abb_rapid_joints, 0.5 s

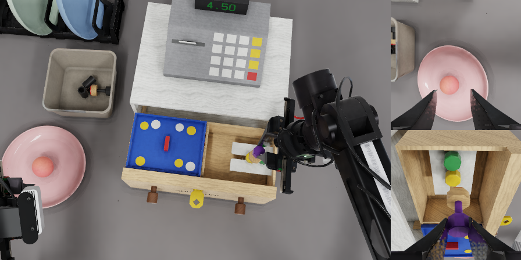R joints 18 102 105 -81 -24 114, 328 -124 201, 1 40 -92, -100 5 1, 21. L joints 12 56 65 -74 16 95, 215 302 201, 41 -17 -90, -91 -11 -40, 32. Camera 160 5 907, 28 0 -96, 6 -100 2
T_ROB_R: MoveAbsJ [17.9,102.0,105.2,-80.9,-23.9,113.9], vmax, fine, tool0;
T_ROB_R: g_MoveTo 21.4;
T_ROB_L: MoveAbsJ [11.6,56.2,64.8,-73.7,16.4,95.1], vmax, fine, tool0;
T_ROB_L: g_MoveTo 32.2;

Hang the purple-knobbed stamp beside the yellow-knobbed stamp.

T_ROB_R: MoveAbsJ [26.8,106.5,105.1,-71.9,-21.9,123.8], vmax, fine, tool0;
T_ROB_R: g_MoveTo 0.0;
T_ROB_L: g_MoveTo 31.9;
